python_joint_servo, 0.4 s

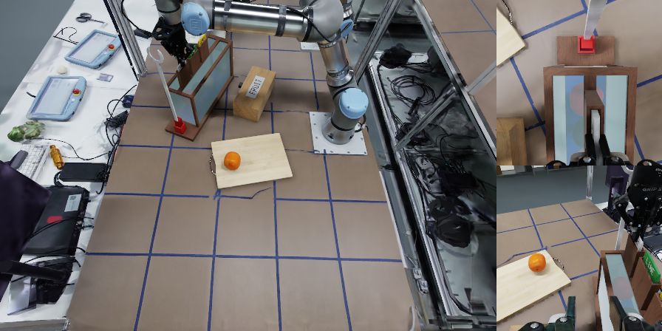R joints 109 -81 102 -160 -51 -31, 519 132 389, 32 79 -52, 93 -37 1, 34. L joints -86 -120 -54 -96 90 -64, 709 288 320, 0 0 -100, 93 -36 0, 6. Camera 457 1128 1017, -2 -49 -87, -100 -2 4
right.servo_j([1.910, -1.407, 1.778, -2.793, -0.883, -0.540])
right.gripper.move(0.034)
left.servo_j([-1.507, -2.086, -0.938, -1.677, 1.575, -1.123])
left.gripper.move(0.006)

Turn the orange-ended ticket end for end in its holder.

left.servo_j([-1.506, -2.109, -0.800, -1.794, 1.575, -1.122])
left.gripper.move(0.000)
